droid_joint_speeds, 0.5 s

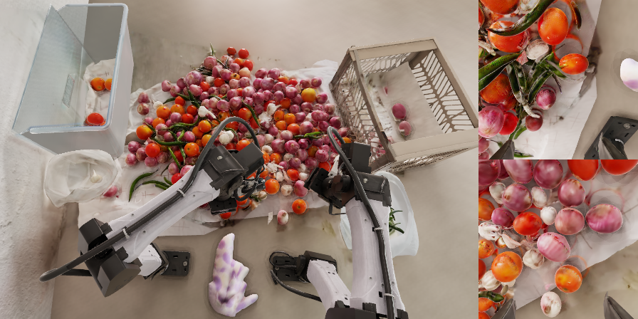R joints -9 69 57 -66 -6 21, 231 -246 139, 23 8 -97, -46 -87 -18, 68. L joints -47 94 84 -86 -2 28, 187 39 161, -2 9 -100, -97 -25 -1, 63. Camera 53 -13 837, 34 0 -94, 4 -100 1

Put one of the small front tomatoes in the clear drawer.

[0.03, 0.03, -0.16, 0.18, -0.01, 0.08, 0.27, -0.21, 0.21, -0.04, 0.08, -0.05, 0.09, 0.33]
